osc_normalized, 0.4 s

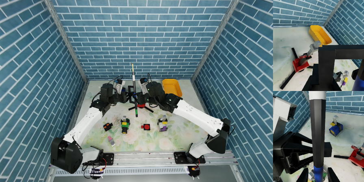R 303 52 308, 56 66 -51, 55 -75 -37, 32. L 340 94 274, 55 -75 -36, -56 -65 51, 26. Camera -127 61 877, 64 -2 -77, -2 -100 1

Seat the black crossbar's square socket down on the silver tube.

[0.005, 0.006, -0.005, 0.000, 0.000, 0.000, 0.29, 0.000, 0.000, 0.000, 0.000, 0.000, 0.000, 1.00]
